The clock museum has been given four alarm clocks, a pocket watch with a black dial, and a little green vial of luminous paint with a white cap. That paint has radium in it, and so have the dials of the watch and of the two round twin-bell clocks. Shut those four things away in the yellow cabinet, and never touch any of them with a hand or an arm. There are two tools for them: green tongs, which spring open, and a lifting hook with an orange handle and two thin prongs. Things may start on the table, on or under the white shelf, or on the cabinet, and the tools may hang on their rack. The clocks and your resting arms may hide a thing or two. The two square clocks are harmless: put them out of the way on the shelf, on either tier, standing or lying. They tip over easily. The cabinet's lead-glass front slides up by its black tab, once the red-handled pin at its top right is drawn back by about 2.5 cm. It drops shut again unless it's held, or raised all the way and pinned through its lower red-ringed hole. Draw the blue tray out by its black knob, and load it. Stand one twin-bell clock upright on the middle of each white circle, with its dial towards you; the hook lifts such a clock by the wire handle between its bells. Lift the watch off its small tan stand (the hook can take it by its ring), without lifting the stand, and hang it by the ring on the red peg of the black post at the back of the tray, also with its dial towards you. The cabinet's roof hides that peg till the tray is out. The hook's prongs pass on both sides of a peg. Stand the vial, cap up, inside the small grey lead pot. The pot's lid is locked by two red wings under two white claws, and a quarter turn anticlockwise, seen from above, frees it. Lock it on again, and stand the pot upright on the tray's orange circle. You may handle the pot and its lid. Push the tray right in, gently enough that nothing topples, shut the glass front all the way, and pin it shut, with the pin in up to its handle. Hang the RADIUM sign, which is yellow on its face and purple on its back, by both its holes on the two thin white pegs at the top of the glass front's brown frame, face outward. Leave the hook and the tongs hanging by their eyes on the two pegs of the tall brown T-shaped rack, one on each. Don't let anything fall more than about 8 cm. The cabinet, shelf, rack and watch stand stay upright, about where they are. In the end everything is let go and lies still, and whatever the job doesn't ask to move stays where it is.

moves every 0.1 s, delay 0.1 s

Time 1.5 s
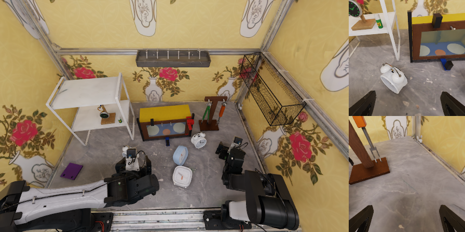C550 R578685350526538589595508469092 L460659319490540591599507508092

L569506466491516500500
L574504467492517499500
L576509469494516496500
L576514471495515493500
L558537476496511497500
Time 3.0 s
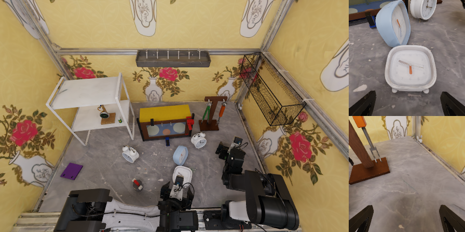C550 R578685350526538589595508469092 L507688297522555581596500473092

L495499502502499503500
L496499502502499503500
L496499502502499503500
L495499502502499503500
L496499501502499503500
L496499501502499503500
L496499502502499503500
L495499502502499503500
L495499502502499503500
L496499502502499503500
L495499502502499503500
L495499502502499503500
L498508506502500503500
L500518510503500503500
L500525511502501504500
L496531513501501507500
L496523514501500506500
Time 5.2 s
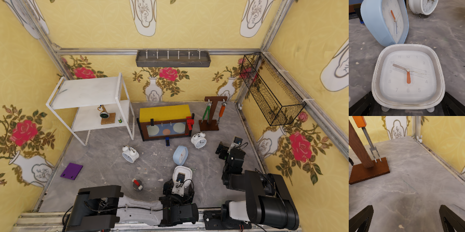C550 R578685350526538589595508469092 L509695303523555580596499473092

L495503502502500504500
L498498501502500502500
L497499501502500503500
L496499501502500503500
L496499501502499503500
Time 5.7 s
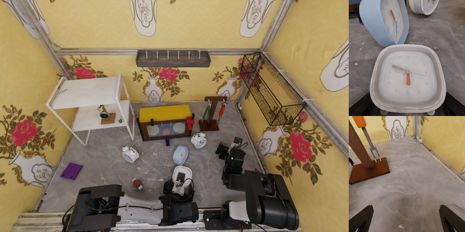C550 R578685350526538589595508469092 L510695303523555580596499473092

L496499501502499503500
L495500502502499503500
L495499502502499503500
L495499502502499503500
L496500502502499503500
L495500502502499503500
L495499502502499503500
L496499502502499503500
L496499502502499503500
L496499502502499503500
L496500502502499503493
L496500502502499503493
L496499502502499503486
L496499502502499503493
L496499501502499503493
L496499502502499503493
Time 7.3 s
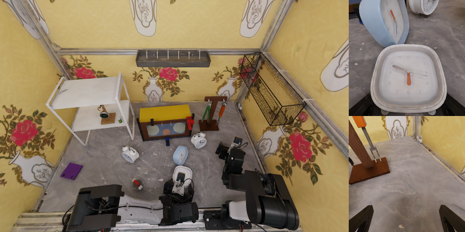C550 R578685350526538589595508469092 L510695303523555580596499473090

L496499502502499503490
L496499502502499503490
L496499502502499503490
L496499502502499503490
L496499502502499503490
L497499502
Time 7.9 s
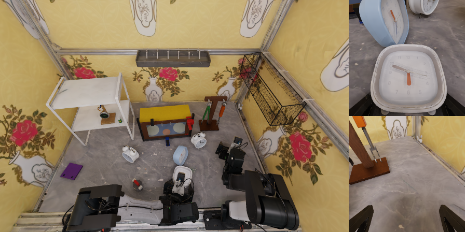C550 R578685350526538589595508469092 L510695303523555580596499473090

L498499502
L498499502
L498499501
hold
L499499501
L499499502
L499499502
L499500502
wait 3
L501487501500500499490
L503474500500500498490
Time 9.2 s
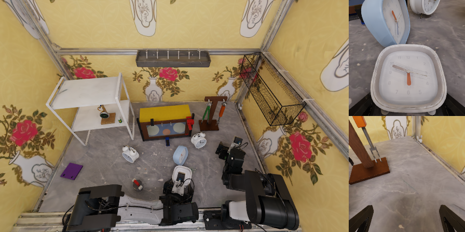C550 R578685350526538589595508469092 L509695303522555581596501473090

L507466500500500496490
L510459500500501492490
L509465500500500492490
L506475500500501493490
L502490499500500497490
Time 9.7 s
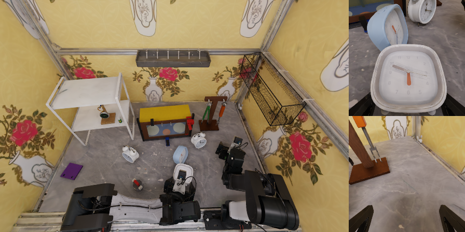C550 R578685350526538589595508469092 L511688303523554581596500473090

L498499499500500499490
L498499499
L498498500
L498498500
L499498500
L498498500
L499498500
L499498500
L499499500
L499498500
L499498500
L499498500
L499498500
L499498500
L477491496501495502490
L455483492502489505490
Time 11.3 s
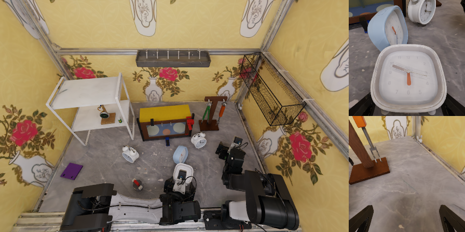C550 R578685350526538589595508469092 L510688303522554581596500473090

L444465486503486504490
L442450480504485501490
L443443482504487500490
L443441487504488501490
L439444504503487501490
